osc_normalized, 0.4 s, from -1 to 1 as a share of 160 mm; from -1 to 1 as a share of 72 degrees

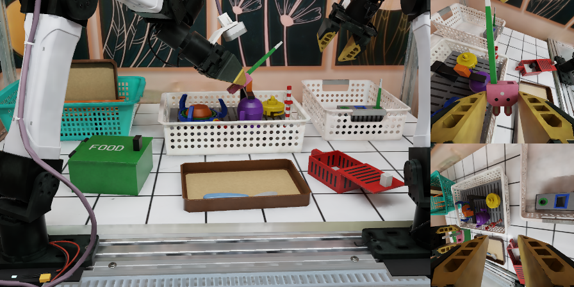R 430 -253 221, 28 41 -87, -4 -90 -44, 43. L 372 -35 174, 6 -80 -60, -96 -21 19, 42. Camera -572 51 403, 93 -4 -37, -4 -100 0

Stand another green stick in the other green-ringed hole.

[-0.027, 0.422, 0.087, 0.178, 0.065, 0.076, 0.06, 0.000, 0.000, 0.000, 0.000, 0.000, 0.000, 0.34]
